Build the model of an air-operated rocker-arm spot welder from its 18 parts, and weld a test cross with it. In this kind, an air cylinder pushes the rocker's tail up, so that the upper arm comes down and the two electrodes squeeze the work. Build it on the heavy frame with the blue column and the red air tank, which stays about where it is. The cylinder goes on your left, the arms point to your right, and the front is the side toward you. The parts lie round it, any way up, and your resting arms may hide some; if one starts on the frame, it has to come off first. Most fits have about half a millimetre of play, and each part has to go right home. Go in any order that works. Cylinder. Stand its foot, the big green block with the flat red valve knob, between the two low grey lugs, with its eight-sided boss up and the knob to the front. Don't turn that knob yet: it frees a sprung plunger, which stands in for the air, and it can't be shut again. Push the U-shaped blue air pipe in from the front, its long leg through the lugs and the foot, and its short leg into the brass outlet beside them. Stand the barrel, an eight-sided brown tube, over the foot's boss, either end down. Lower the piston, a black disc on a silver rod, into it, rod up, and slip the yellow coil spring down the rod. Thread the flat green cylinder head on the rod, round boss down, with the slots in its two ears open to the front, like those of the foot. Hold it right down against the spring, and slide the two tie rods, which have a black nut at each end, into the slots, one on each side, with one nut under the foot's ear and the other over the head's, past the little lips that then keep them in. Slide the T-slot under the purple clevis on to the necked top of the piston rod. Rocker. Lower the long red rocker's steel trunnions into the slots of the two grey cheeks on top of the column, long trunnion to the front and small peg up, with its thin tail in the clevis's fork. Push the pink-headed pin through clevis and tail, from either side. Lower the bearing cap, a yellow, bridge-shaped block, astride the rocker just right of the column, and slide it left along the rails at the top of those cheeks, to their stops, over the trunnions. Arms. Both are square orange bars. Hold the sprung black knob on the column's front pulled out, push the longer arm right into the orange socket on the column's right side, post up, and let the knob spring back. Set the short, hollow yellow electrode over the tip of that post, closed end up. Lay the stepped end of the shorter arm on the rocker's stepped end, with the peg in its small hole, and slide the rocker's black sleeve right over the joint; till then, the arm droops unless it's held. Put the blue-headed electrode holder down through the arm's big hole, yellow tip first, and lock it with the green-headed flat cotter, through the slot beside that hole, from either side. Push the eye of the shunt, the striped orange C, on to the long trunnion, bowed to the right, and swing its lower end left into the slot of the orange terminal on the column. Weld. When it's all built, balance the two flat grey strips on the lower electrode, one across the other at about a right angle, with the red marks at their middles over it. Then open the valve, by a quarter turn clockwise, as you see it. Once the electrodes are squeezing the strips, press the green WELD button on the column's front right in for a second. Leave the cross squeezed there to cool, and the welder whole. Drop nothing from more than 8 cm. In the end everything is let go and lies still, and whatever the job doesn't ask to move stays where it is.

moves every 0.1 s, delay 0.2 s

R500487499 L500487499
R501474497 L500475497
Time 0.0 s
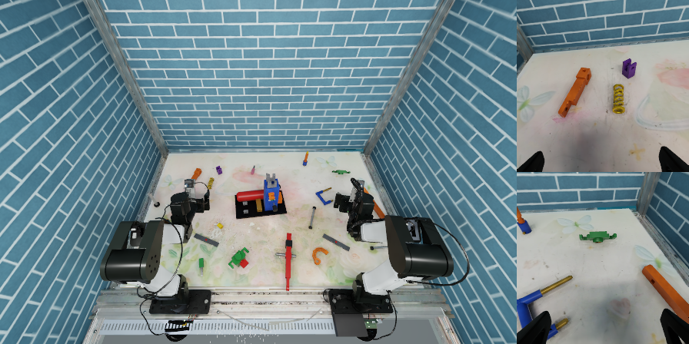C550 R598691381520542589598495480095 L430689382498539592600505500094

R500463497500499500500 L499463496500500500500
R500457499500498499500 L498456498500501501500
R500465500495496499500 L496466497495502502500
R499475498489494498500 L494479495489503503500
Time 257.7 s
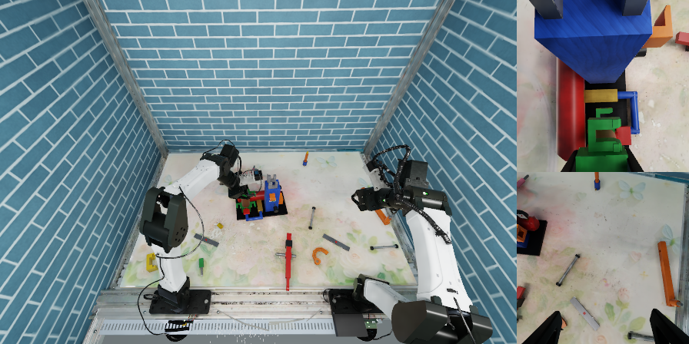C550 R588650353486579560598501522065 L487680374550586508513501401036

R484529516481516510487 L499506499
R482530514480517509500 L499506499
R479530513480517507500 L499506499
R478531512480518505500 L499506499
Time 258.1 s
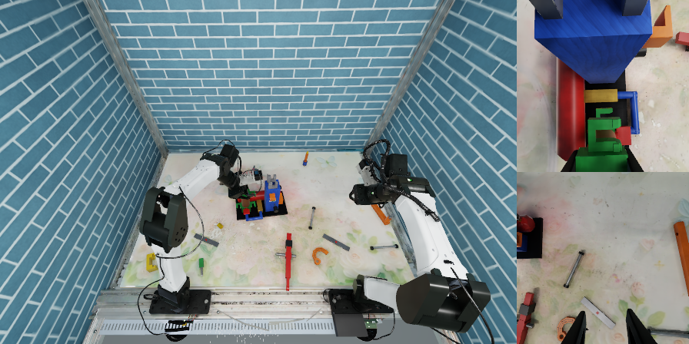C550 R584660359485588545599513508033 L487680374550586508513501401036

R476534508480518503500 L499506499
R476535506480518501500 L499506499
R484525502485515500500 L499505499
R485525501486515498500 L499506499
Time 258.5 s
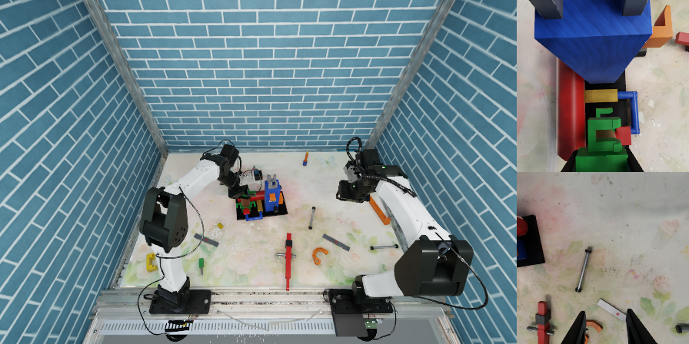C550 R576669363486594532598517494033 L487680374550586508513501401036

R482527499485515496500 L499506499
R483524499486512496500 L499506499
R480528499487512496500 L499506499
R482527499489512495500 L499506499
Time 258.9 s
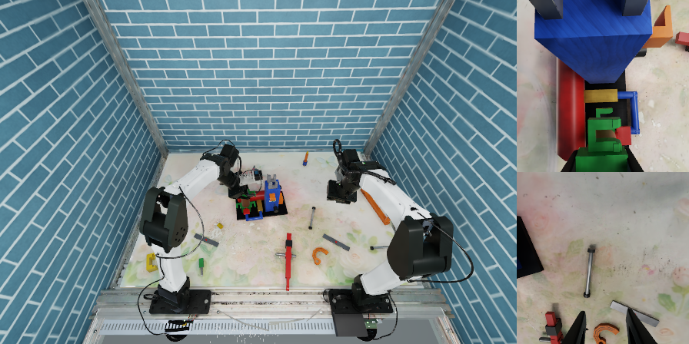C550 R570678365490597521597514480033 L487680374550586508513501401036

R482527500490512494500 L499506499
R483526498491508495500 L499506499
R489522496492505496500 L499506499
R493518494493503496500 L499505499
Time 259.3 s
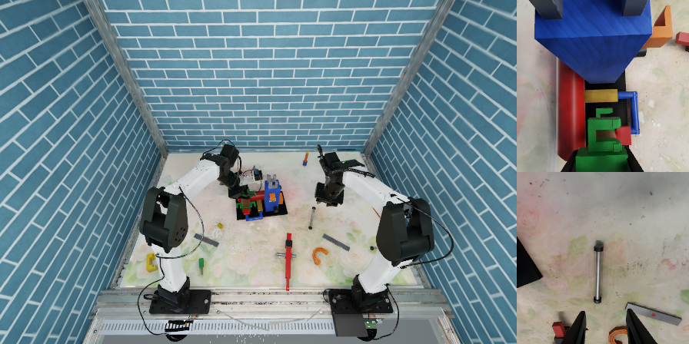C550 R562687366495599510595507470033 L487680374550586508513501401036

R494516493493502497500 L499506499
R495515492494501497500 L499506499
R496514492494500497500 L499506499
R496513491494500497500 L499506499
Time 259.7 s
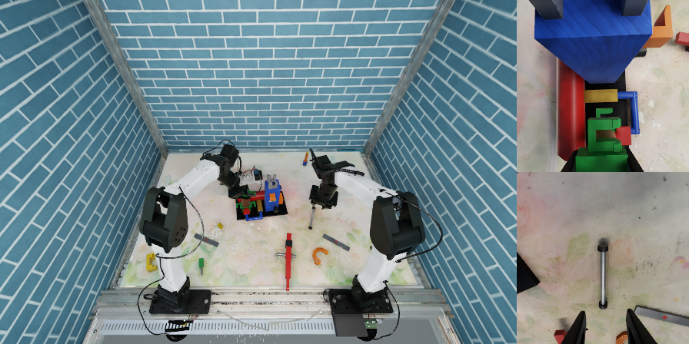C550 R560691366497600507595505468033 L487680374550586508513501401036

R496515490493500497500 L499505499
R497515489492500496500 L499506499
R498514489493500496500 L499506499
R499511490494500497500 L499506499
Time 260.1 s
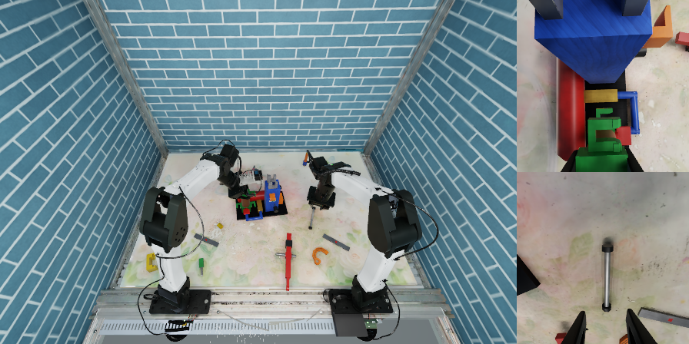C550 R559693366497600506595505469033 L487680374550586508513501401036

R501508491495500497500 L499505499
R502507491495500497500 L499505499
R502507490494500497500 L499505499
R502507490494500497500 L499505499
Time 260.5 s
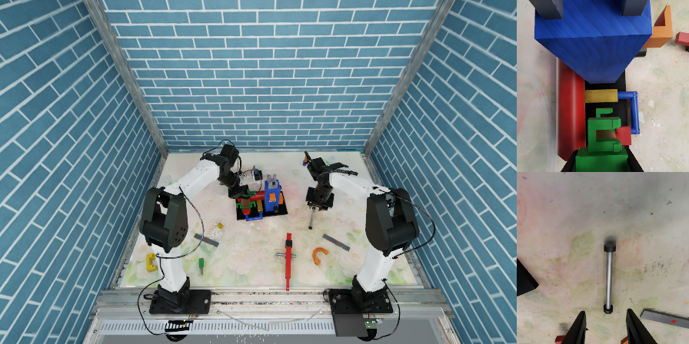C550 R558694366497600505595504469033 L487680374550586508513501401036

R502507490494500497500 L499506499
R502506490495500497500 L499505499
R501503492496500498500 L499505499
R501501494 L499505499
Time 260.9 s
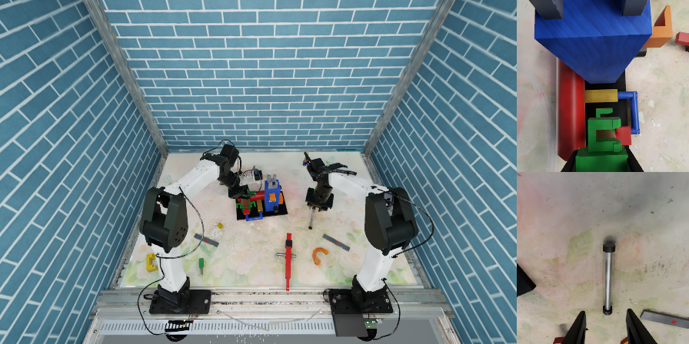C550 R558696365498600504595503469033 L487680374550586508513501401036

R501501496 L499505499
R501501498 L499505499
L499505499
L499505499
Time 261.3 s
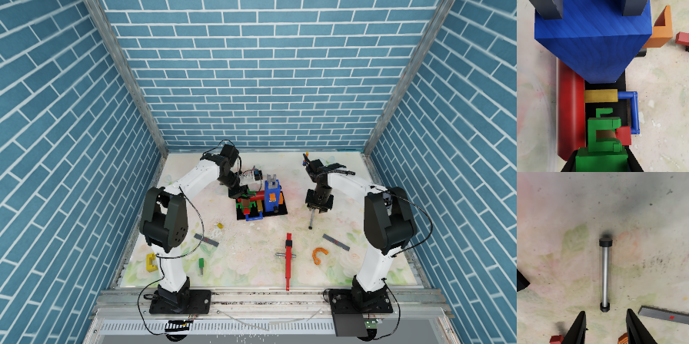C550 R558696364500600501595501469033 L487680374550586508513501401036

L499505499
R500509500 L499505499
R500517500 L499505499
R500525499 L499505500
R500528500 L498505499
R499520503 L499505499
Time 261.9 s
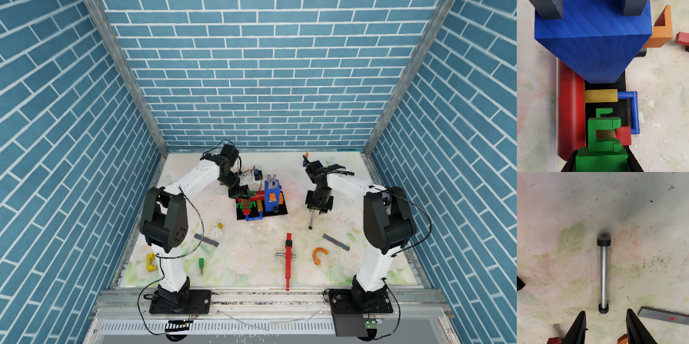C550 R558700362500600499595499469033 L487680374550586508513501401036

R498516505 L499505499
R498514506503500501500 L499505499
R498515504 L499505499
R499512503 L499505499
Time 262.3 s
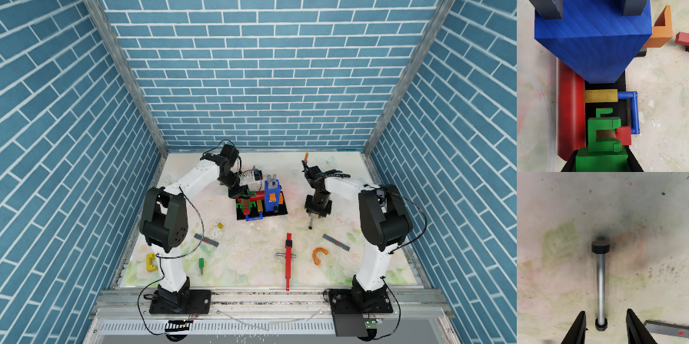C550 R559705362500600498595499469033 L487680374550586508513501401036

R499510503 L499505499
R499509503 L498505499
R499511502 L499505499
R499510501 L499505499
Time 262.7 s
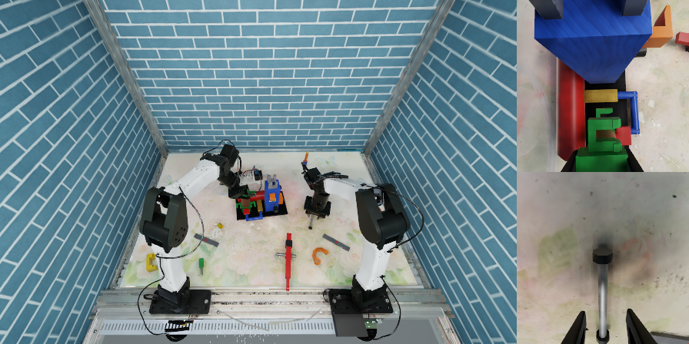C550 R558708363500600499595500469033 L487680374550586508513501401036

R499509501 L499505499
R499509501 L499505500
R499507501 L499505499
R500506500 L499505499
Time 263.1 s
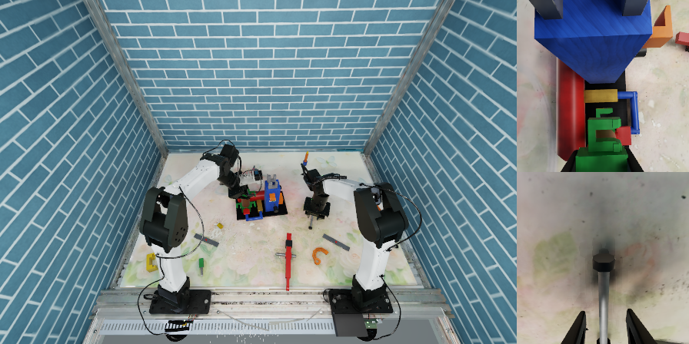C550 R558710363500600499595499469033 L487680374550586508513501401036

R499504500 L499505499
R500503500 L499505499
R500503500 L499505500
R500503500 L498505500
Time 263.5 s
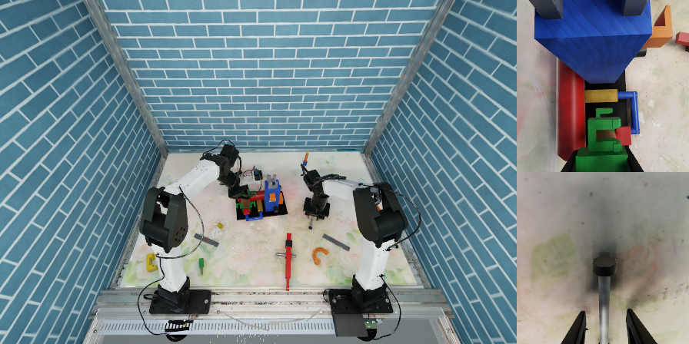C550 R558711363500600499595500469033 L487680374550586508513501401036

R500502500 L498505500
L499505499
L499505499
R500500500500499500468 L499505499
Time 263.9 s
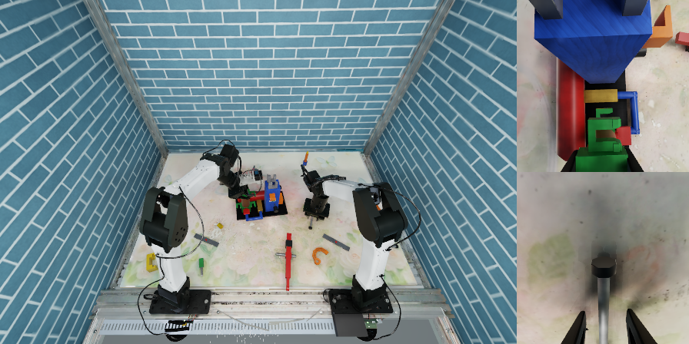C550 R558712363500600500595500469033 L487680374550586508513501401036

R500500500500499500468 L499505499
R500500500500500500487 L499505499
R500500499500500500494 L499505499
R500500500500499500494 L499505499
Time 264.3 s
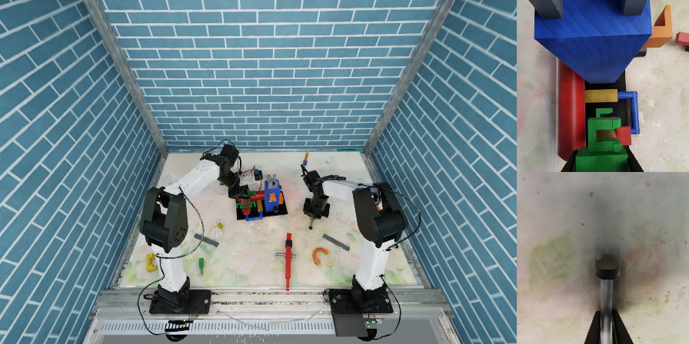C550 R558712363500600500595500469007 L487680374550586508513501401036

R500500500500500500494 L499505499
L499505499
L499505499
L499505499
L499505499
L499505499
L499505499
L499505499
L499505499
R501496496498500500494 L499505499
R502493493497500499494 L499505499
R504487493497500498494 L499505499
R506480495498501496494 L499505499
R501468500503500494494 L499505499
R495456509510499493494 L498505500
R487452514515498493494 L498505500
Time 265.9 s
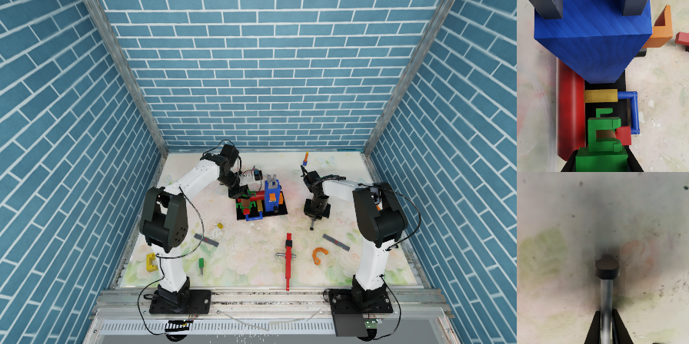C550 R559711361503600497595497469007 L487680374550586508513501401036

R486454515516498494494 L499505499
R487460514515498495494 L499505499
R489464513515499495494 L499505499
R481454513519497495494 L499505499
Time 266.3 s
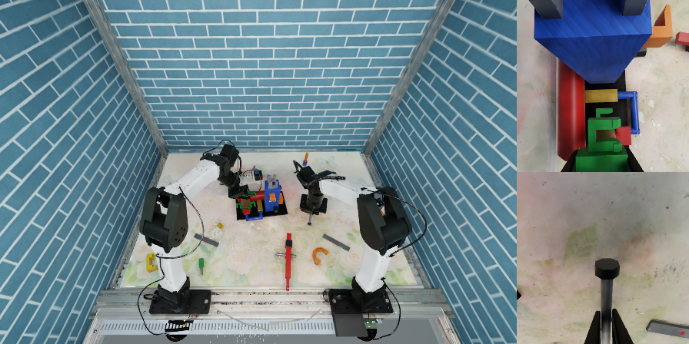C550 R554701364509599509596494474007 L487680374550586508513501401036

R473442513523496495494 L499505499
R467431512527495497494 L499505499
R468427509529496498494 L499505499
R471425506529498500494 L499505499
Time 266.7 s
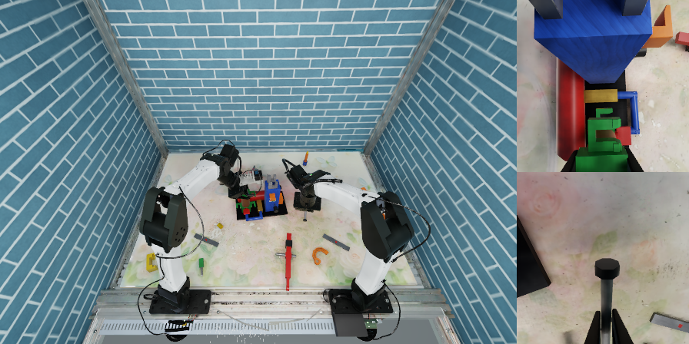C550 R544689366513595527598492482007 L487680374550586508513501401036

R471424506530499502494 L499505499
R476433507527501504494 L499505499
R482442506525502505494 L499505499
R485449507523502506494 L499505499
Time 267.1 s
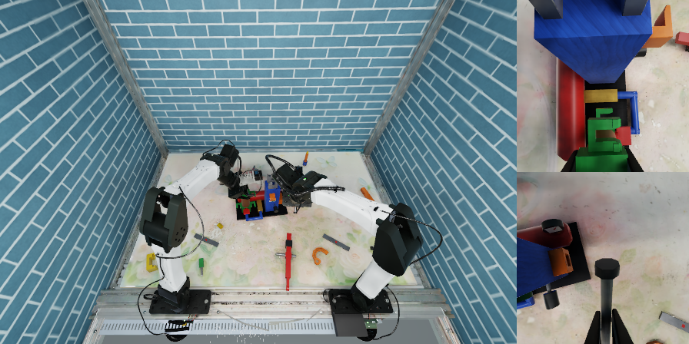C550 R534673365510587548599495488007 L487680374550586508513501401036

R483450508523501507494 L499505500
R481457508522500507494 L499505499
R481464507522500507494 L499505499
R481471507522500506494 L499505500
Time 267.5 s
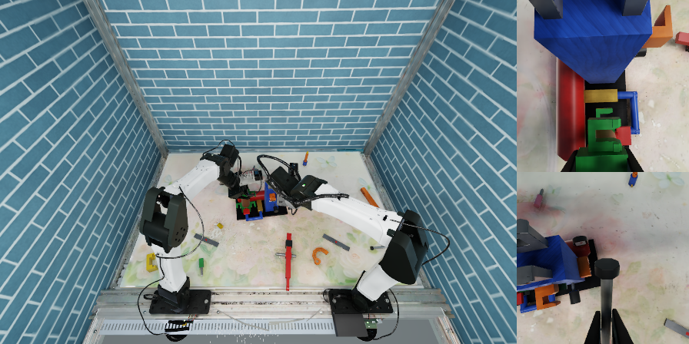C550 R528664364508578562600497491007 L487680374550586508513501401036

R481476505522499505494 L498505500
R477478500525499505494 L499505499
R474477495528498506494 L499505499
R473476487531499508494 L499505499
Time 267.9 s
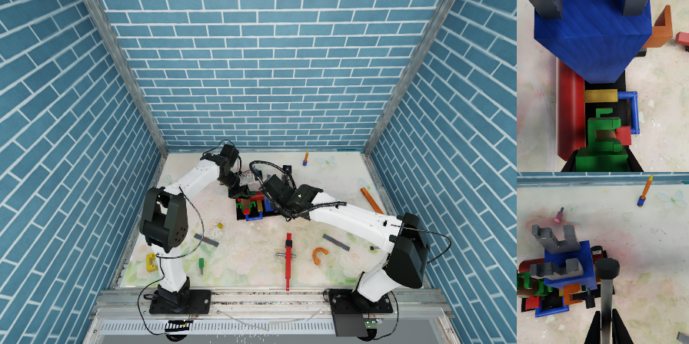C550 R521663362504567574600498496007 L487680374550586508513501401036

R475473483533500511494 L499505500
R479471478533501514494 L499505499
R483471475531502516494 L499505499
R489468484525503516494 L499505499
